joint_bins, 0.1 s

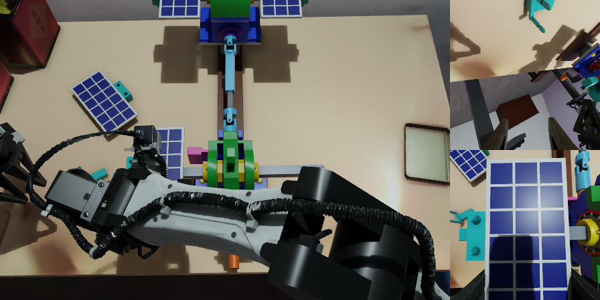R joints 70 134 100 -47 29 66, 244 104 175, 51 -5 -86, 0 -100 5, 78. L joints 21 129 75 -70 28 6, 265 326 149, -30 -61 -73, 47 -76 45, 44. Camera 12 -7 856, 41 0 -91, -1 -100 -1

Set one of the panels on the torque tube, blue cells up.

128 128 128 128 128 128 99 128 128 128 128 128 128 119
